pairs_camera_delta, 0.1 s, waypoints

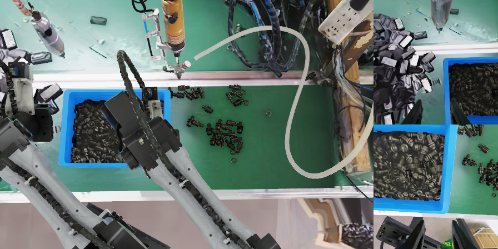R -61 48 950, 1 6 100, 100 -7 -1, 36. L -298 -27 931, 0 -33 95, 100 -1 0, 38. Camera 1070, 0 -28 -96

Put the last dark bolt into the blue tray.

R: position x=+2 y=-2 z=-10 rotation rx=+1.0 ry=-0.9 rz=+0.1 grip=+1 | L: position x=+0 y=+0 z=+1 rotation rx=-0.2 ry=+0.2 rz=+0.3 grip=+1
